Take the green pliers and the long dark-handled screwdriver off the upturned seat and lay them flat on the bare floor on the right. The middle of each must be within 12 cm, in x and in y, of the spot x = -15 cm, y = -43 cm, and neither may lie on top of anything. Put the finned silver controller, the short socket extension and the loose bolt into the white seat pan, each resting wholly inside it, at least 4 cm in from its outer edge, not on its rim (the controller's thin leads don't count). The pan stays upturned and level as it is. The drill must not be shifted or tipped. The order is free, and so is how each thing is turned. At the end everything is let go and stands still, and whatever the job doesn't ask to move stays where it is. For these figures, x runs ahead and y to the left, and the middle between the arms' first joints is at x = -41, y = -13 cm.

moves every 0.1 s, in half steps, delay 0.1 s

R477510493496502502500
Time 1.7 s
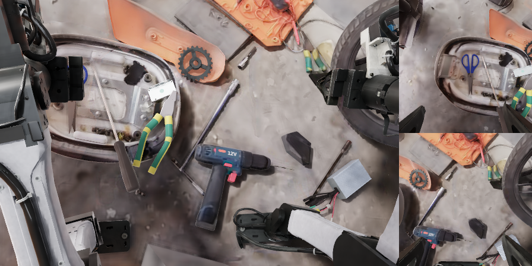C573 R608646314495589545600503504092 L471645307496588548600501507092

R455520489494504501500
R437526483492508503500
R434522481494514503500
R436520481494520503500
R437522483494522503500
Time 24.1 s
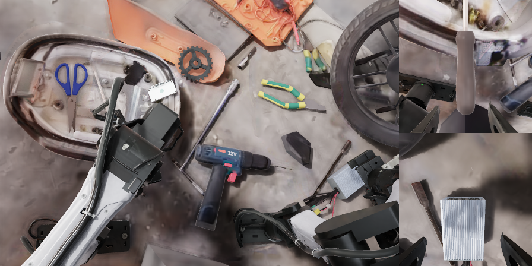C573 R658707275521596517554503416088 L509684269502600500594498533056

R496540504497498506500 L498530498
R496528504 L498520498
R496524504 L498514498
R498522504 L500514500
R498524502 L500516500
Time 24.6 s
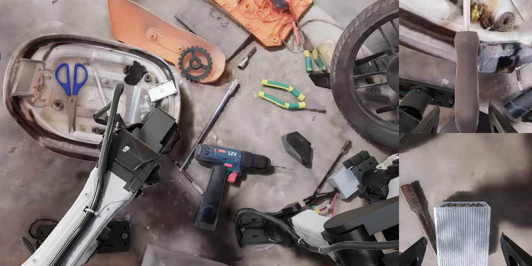C573 R659712276521596517554503416088 L508689269502600500595498533056

R496526504 L498516498
R496526504 L498516498
R496522502 L500512500
R494516501 L500506500
R496510502
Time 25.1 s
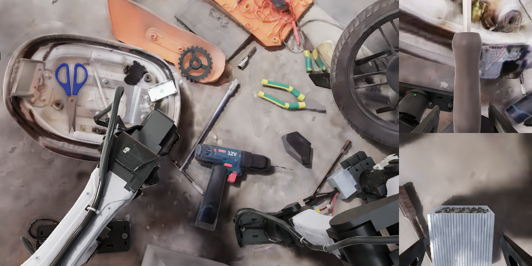C573 R659716276521596517554503416088 L508692269502600500595498533056

R496508502
R496508504
R496508504
R498506504
R498502504
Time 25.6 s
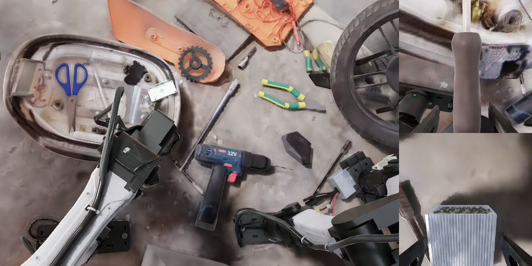C573 R659717276519597516554503416088 L508692269502600500595498532056

hold
hold
hold
hold
hold
R502500500500500500460 L500500500498502500460
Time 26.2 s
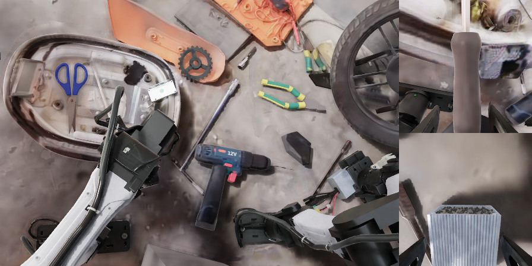C573 R658717276519597516554503416088 L508692269502600500595498532056

R502500500500500500460 L500500500498502500460
R502498500500500500460 L500500500500500500465
R502498500500500500460 L498500500500500502472
R502498500500500500460 L498500500500500502472
R502498500500500500460 L498500500500500500472
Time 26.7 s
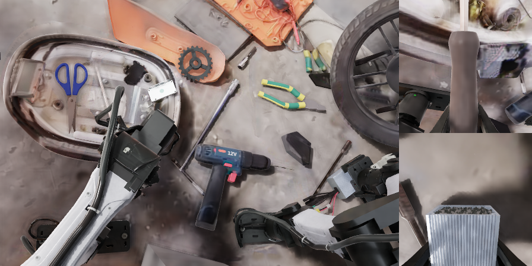C573 R658717276519597516554503416065 L509692269502600499595498531029

R500484496 L500486500
R501470490 L500470500504500498490
R503448486 L502448504509500495490
R510430485505500494490 L505428509513500491490
R521412488507498489490 L508416515520500486490
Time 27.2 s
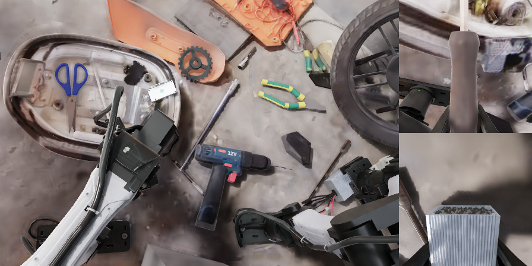C573 R655715273513598513554504416065 L508689267501600497595500531029

R529404491508496485490 L508414515522500486490
R526426497508496485490 L507436513517500490490
R522452500507496487490 L505458511513498493490
R516470504505496490490 L503476508509498495490
R514474503505498492490 L503478508509498495490
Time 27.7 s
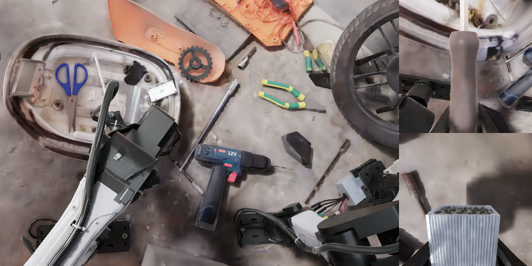C573 R656706271515598514553504416065 L508680268505600503595494530029

R516474504505498490490 L503478508509498495490
R516474504505498490490 L503478508509498495490
R514476503505498490490 L501482506508498497490
R510484503503498494490 L500490504
R504492502 L498496502
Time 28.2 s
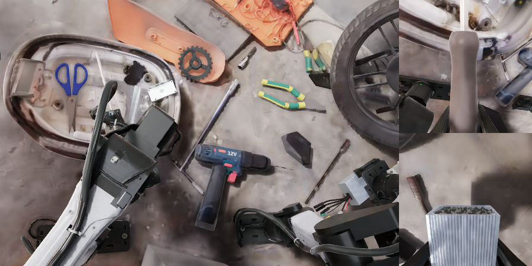C573 R658703271518597516554503416065 L509678269507600506595491530029

hold
hold
hold
R495496506500486502490 L515506514502514500490
R493490511502470504490 L533514528502530500490
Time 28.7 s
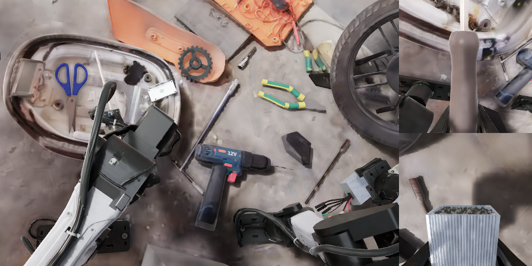C573 R658702272518597516555503417065 L509678269508600507595491530029

R490486517502456504490 L548522539504544500490
R490486519502450504490 L552528540502552500490
R484488520500448504490 L552528538502556500490
R482490522500446504490 L554526536502558498490
R479488524502444502490 L556526536502558496490
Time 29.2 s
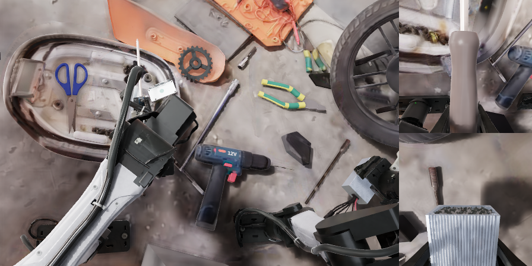C573 R656698274512597520574505433065 L517682277509599507599491507029

R477486526502444502490 L559524534500560496490
R473484529502442502490 L559524534500560496490
R473484529502442502490 L561524535501560494490
R473486529502442502490 L561524535501560494490
R471486529502444502490 L561524535501560494490
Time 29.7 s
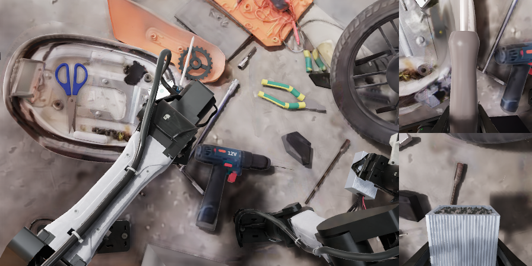C573 R652693277504597523592505461065 L527686285511599506596491474029

R471486529502444502490 L563526535501562492490
R471484529502444502490 L563526535501562492490
R471484529502444502490 L565526533499562492490
R469484529502444502490 L565526531499562492490
R475492523502456502490 L567528531497562492490
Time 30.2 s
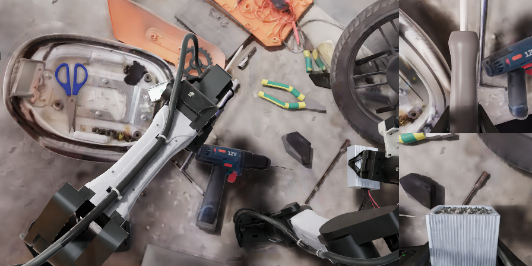C573 R646688281496597523600505494065 L537691294514599503582490444029

R482498518502468502490 L567528531497562492490
R489504511502480504490 L569530532497562492490
R489506509499488506490 L569530530497562492490
R491508507499492506490 L571530528497562492490
R491508507499494506490 L570530524495562493490
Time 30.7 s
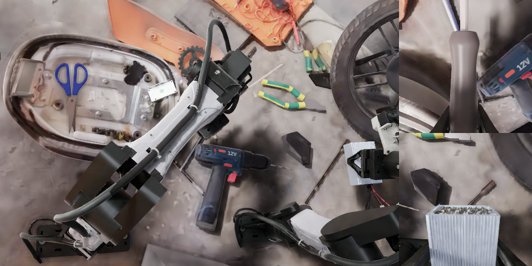C573 R645686283494597523599504509065 L549696303515599498559489420029

R491508507499496506490 L570532520494560495490
R491508507499496506490 L574532522496560496490
R493506505 L578532520498560496490
R496504504 L580532519500558496490
L581532517504556496490
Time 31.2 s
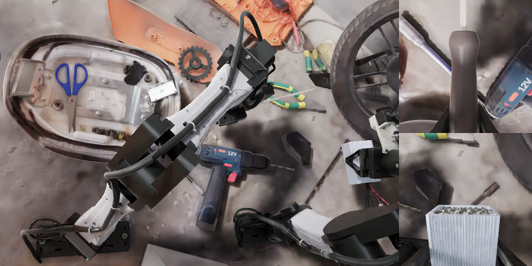C573 R644687284491597523599506511065 L562701310513599494528490405029

L581534517506554499490
L575542514506550499490
L569548511506544499490
L544544503502532500490
L528546499500524500490
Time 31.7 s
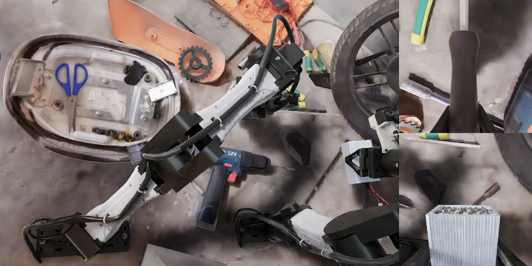C573 R644687284491597523599507512065 L577706315512599497500497400029

L521548496498516500490
L520550498498514498490
L519552494496512498490
L513544489494510499490
L506546485492508501490
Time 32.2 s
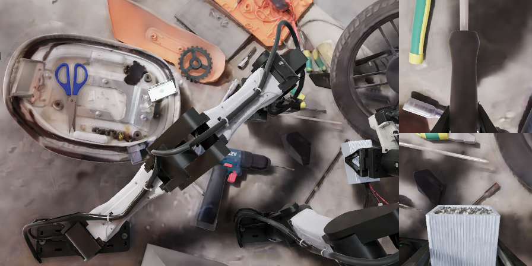C573 R644687284491597523599507512065 L581710317512599500493501400029

L504550482492506501490
L502552482490506501490
L498554480490506503490
L498554480490506503490
L498552480490506503490
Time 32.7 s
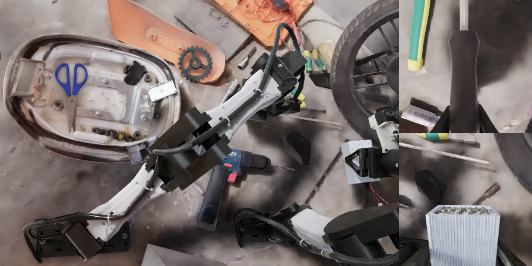C573 R644687284491597523599507512065 L582713317514599501492502400029

L496548477487506505490
L498544480489506505490
L498540480490506503490
L500534480490506501490
L498532480490504501490
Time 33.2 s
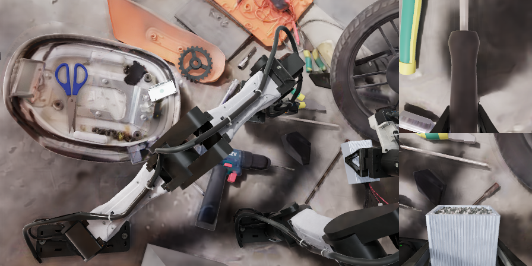C573 R644687284491597523599507512065 L582715317512599501492502400029

L498532482490504501490
L500528482490504501490
L501520486492504499490
L503510490
L501504494
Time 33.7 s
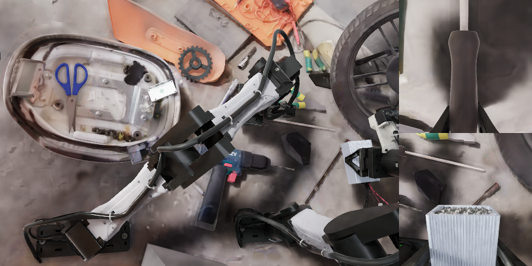C573 R644687284491597523599507512065 L582719316512599498491499400029

L501504494
L501504494
L501504494
L501504494
L501504494
L501504494
L501504494
L501504494
L501504494
L501504494498500500520
L501504494496500500520
L501504494498500500518
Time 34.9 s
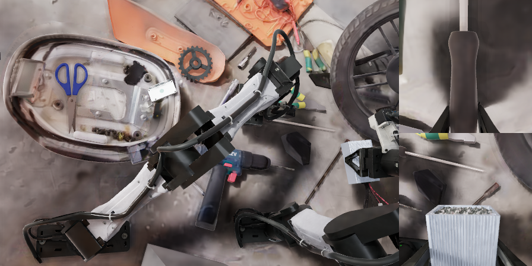C573 R644687284491597523599507512065 L582719315512599496490498401039

L496506504
L494506503
L494506503
L495478506504498500500
L495450506506498497500
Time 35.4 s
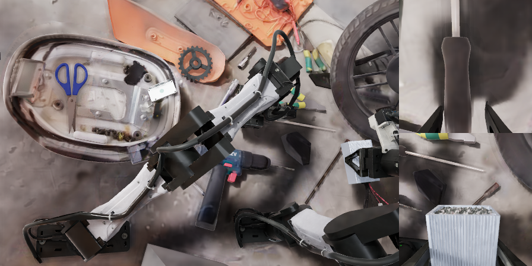C573 R644687284491597523599507512065 L582718314514599495489497401048

L487422509509494495500
L476396514513488493500
L476382522517484490500
R477500508500486502490 L459384530521470488509
R454500517497470506490 L436400535519458488509
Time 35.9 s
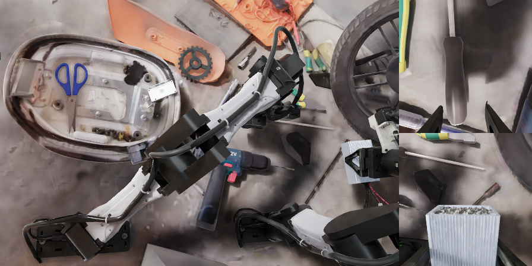C573 R643687284490597523599507512065 L581710312517598496490497400050

R435498525497456508490 L417414545519446488515
R431498527497452508490 L408420548519440490511
R428496531499450506490 L407422546519438490516
R428496533499450506490 L407424544519438492511
R426494532499452506490 L405422542519440492516
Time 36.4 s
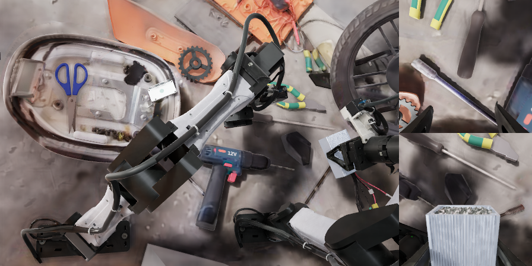C573 R631687289480597515592513537065 L570701315525597505514502401072

R424494530499454506490 L405420540519440494512
R424492530500460504490 L408416536517444494510
R422492530502464504490 L410414535515446494500
R423492528502470502490 L410412531513450493500
R421492526502478502490 L409410524511452493500
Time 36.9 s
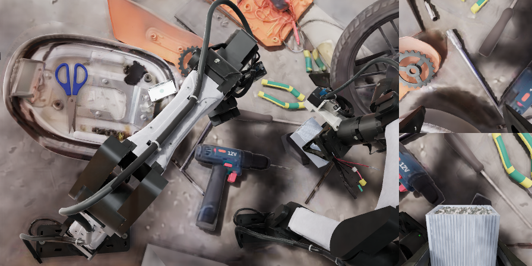C573 R612687295473596503572517568065 L554689318529594517545503411091

R421490526502482502490 L411412519511456493500
R421490528504488502490 L414410515509458493500
R419490527506492501490 L416410511507458491500
R421492528506496501490 L420410512509460491500
R419490525506498501490 L422402514513458489500
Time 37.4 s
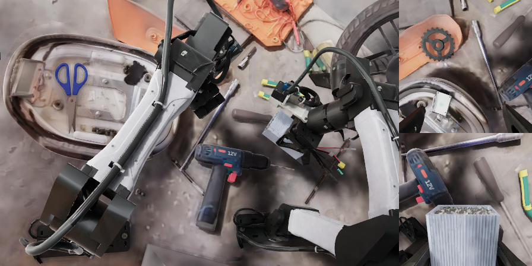C573 R594687298473596498558517580065 L540678318529593522564499423091

R419490525506500501490 L420396514515458490500
R419492525506502501490 L420390516517458488500
R421492526506502501490 L420390516519456488500
R421492526506502499490 L418394513521454490500
R421492526508502499490 L416398511521452492500
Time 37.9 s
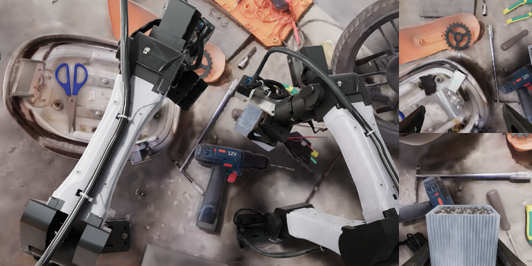C573 R576686301473596499551515585065 L527666318530591530578494438091

R423492526508500497490 L413398509523450494500
R425490528508500497490 L409400508523448496500
R422490530508498497490 L403400508524446499500
R422492532508496499490 L399402507524444499500
R422492532508494499490 L397402505524444501500
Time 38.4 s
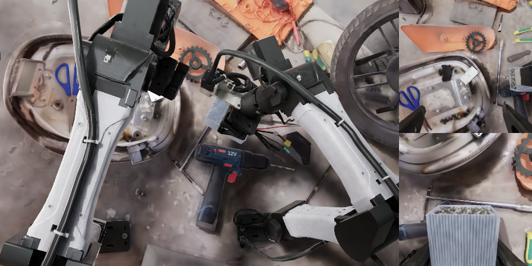C573 R559686304474597499544512589065 L515654319526587542591492459091

R422492532508492499490 L397404503524444503500
R418490533510492499490 L397404501526444503500
R418490533510490501490 L398404497526444505500
R418490533510490501490 L396402493524444505500
R418490533510490501490 L396402493524444505500
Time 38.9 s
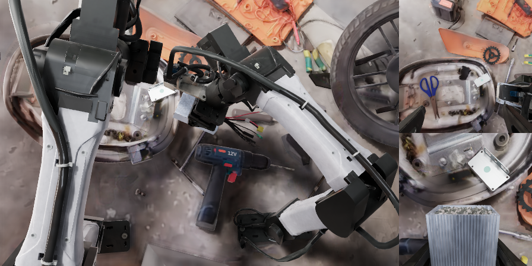C573 R541686308475597498535511593065 L501643320516583554598491483091

R418490531510490501490 L394402491523446507500
R419490527508492501490 L396408491523446507500
R421492528508492501490 L396412491521446506500
R419494527508492501490 L398418491517448508500
R419496525508494501490 L399420489517448508500
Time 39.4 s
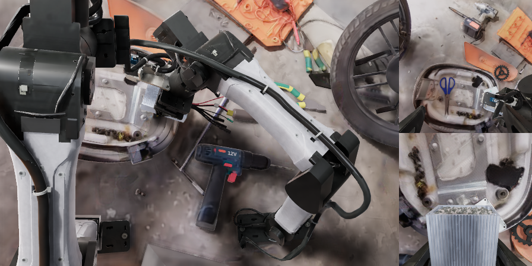C573 R525685312474596499526508596065 L488629319504577564599490505091

R419496525508494501490 L401420489517450508500
R419502525508496501490 L417434485515458508500
R419508525508496503490 L435448485513464509500
R423512526508496503490 L448460482509470509500
R452506519508498501490 L454466483507474509500
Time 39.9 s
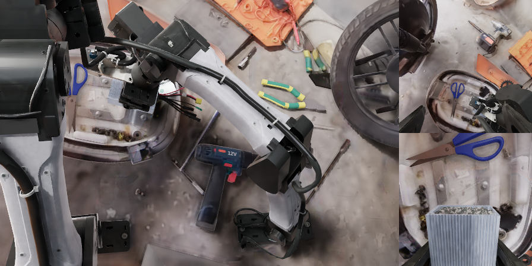C573 R505687316473596499518506598065 L477620320491573568596490524091

R464516516506502501490 L458470483507478509500
R470520517508502501490 L464474482507480509500
R470526517506502501490 L466474480507480509500
R474522515506502501490 L466474480507480509500
R480518514506504503490 L466474480507482509500
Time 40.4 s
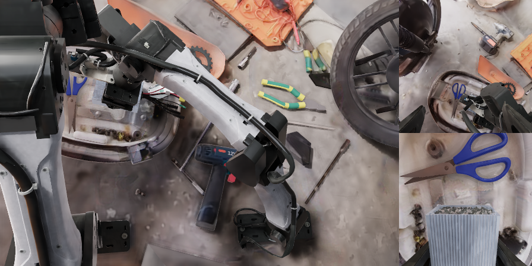C573 R498692317474596499516506599065 L475619320489573568596490527091

R486512517508504503490 L470478483505484509500
R491514513506504503490 L479484486503488506500
R499522508 L487488491504492504500
R502528504 L493494493
R502526502 L498496496
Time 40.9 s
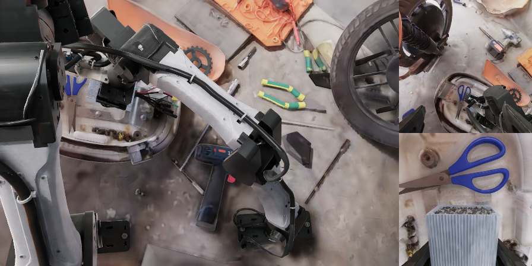C573 R495695318471596501516504599065 L471616319481571568594493534091

R502520502 L500496496
R502518502
R502518502
R504516504
R504512504
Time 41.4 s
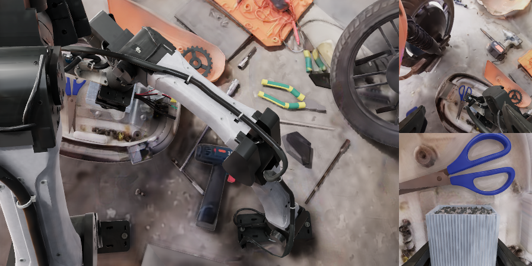C573 R494697318471596501516504599065 L471615318480570568593493535091

R504512504
R504510504
R504510504
R504510504
R504510502
R504506502
hold
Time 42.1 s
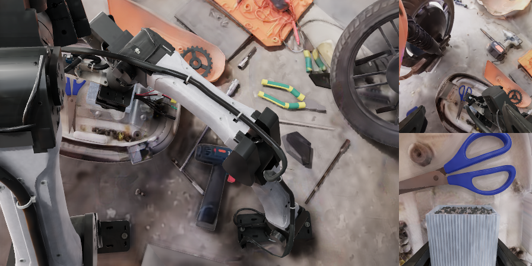C573 R495698318472596501517503599065 L471615318480570568593493535091

hold
hold
hold
R500500500500500500528
R500500500500500500528
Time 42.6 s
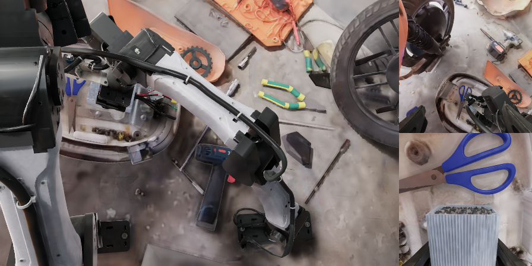C573 R495699319473596502517503598067 L471615318480570568593493535091

R500500500500500500523
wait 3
R500472498504500504500
R500446500507500509500
R506414503509508511500
R514386503511516513500
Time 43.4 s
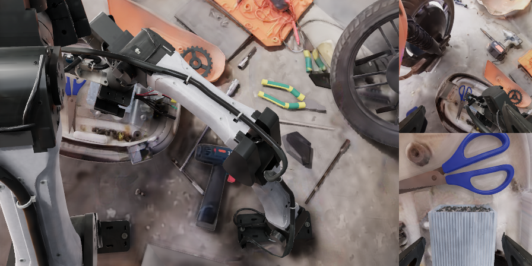C573 R495697319472596503517503598091 L471616318480570568593493535091

R525394511511530511500
R530412519513542511500
R544444523509550507494
R554474522504554500494
R560494523500556498490
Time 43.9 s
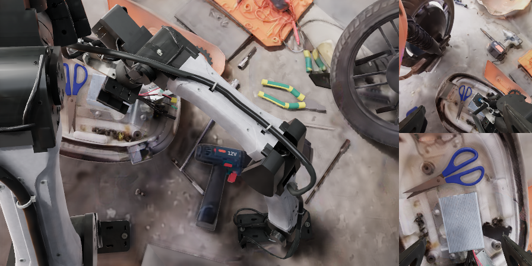C573 R499684319468594513535500594088 L471616318480570568593493535091

R563500527500558498493
R567496531502560498488
R567492531504560500491
R571492534504560500486
R575494534502560502490
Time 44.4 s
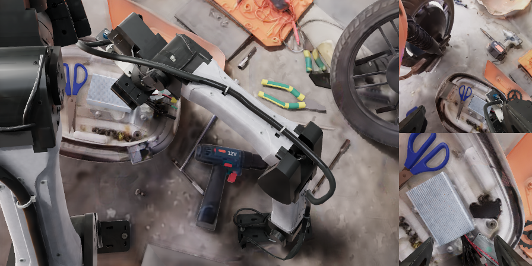C573 R509687321476595521564499577069 L471616318480570568593493535091

R583494537500560502483
R586494537500558502487
R590492540500554504481
R590490540500552504487
R590490540497548506493
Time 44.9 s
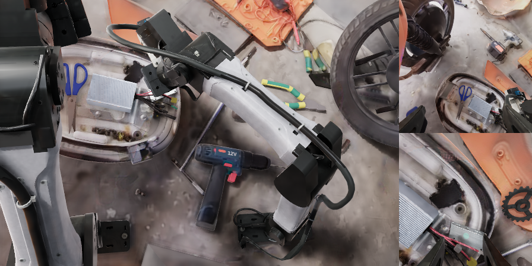C573 R524689327485596525586501550041 L471616318480570568593493535091

R590490538497546506500
R589490534497546506500
R587490531497546508500
R585492529497546508500
R587492530499548508500
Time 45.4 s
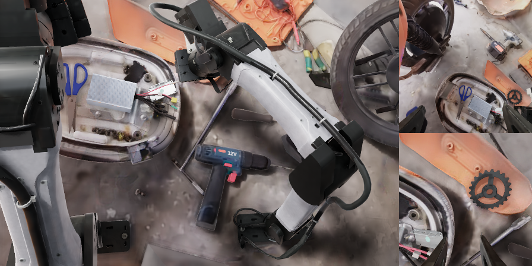C573 R541690334491596525597504522037 L471616318480570568593493535091

R586494527499550508500
R584496527499552508500
R582500527499554508500
R582504527499554508500
R581508529499554508500
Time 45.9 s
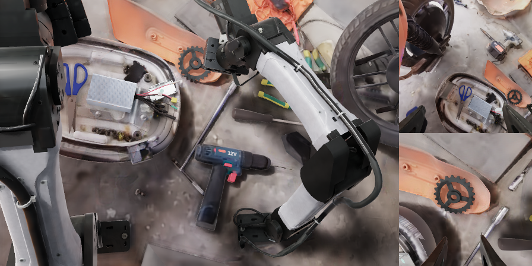C573 R557692339495597524599507490037 L471616318480570568593493535091

R579510531501554508500
R577518530501554506500
R573526528497552506500
R554522520498538504500
R548530519496534502500
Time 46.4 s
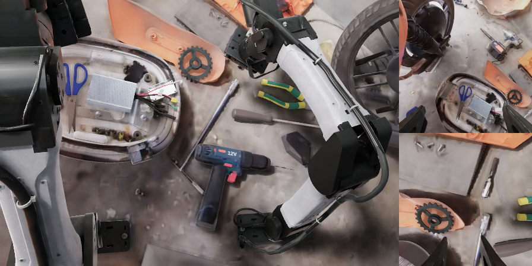C573 R571694346498596526590513458037 L471616318480570568593493535091

R542536517496530502500
R544538517494528501500
R543534513494526501500
R533528510496518500500
R527524509496516500500
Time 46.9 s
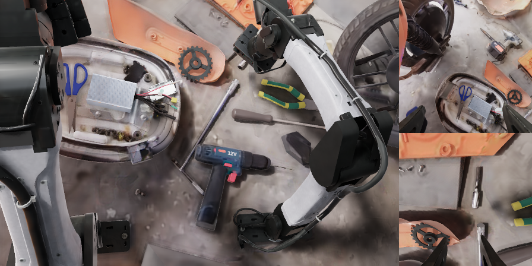C573 R577697349500597526582515444037 L471616318480570568593493535091

R526526505496514500500
R527526507494516499500
R529526507494516499500
R529526507496514500500
R527520509496514500500
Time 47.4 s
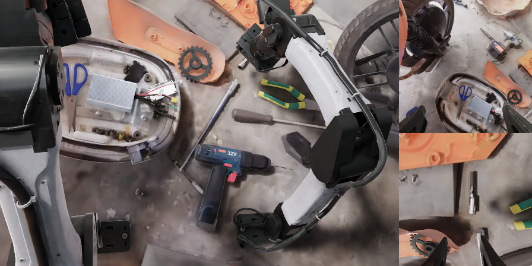C573 R580700351501597525577515438037 L471616318480570568593493535091

R521518506496510498500
R518518502496506498500
R516514502
R516510502
R516510502
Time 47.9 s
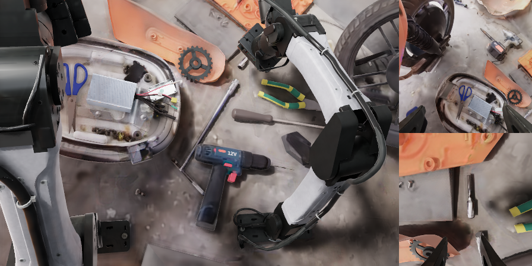C573 R581701351501597525575516435037 L471616318480570568593493535091

R516512502
R512510501
R508508501
R506504501
R504502500
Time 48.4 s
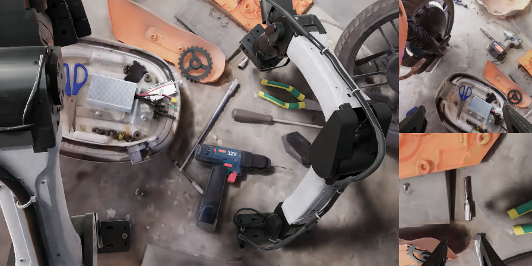C573 R582702351502597524574515434037 L471616318480570568593493535091

hold
hold
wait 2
R501524506498500500500
R501544512496498500500
R503542508494498499500
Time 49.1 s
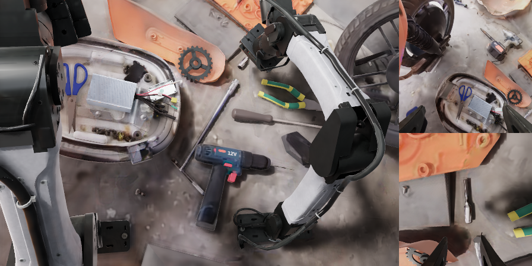C573 R583704353503597525574515434037 L471616318480570568593493535091

R504542502492498499500
R502534504
R500534504496496500500
R500532500494496499500
R500524498494496499500
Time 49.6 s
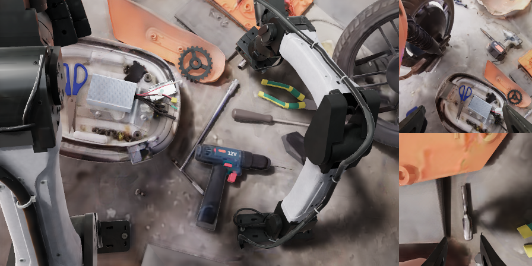C573 R583712354504598521573512433037 L471616318480570568593493535091

R500518500
R498514502
R498516504498496500500
R500520498
R500522500496496500500
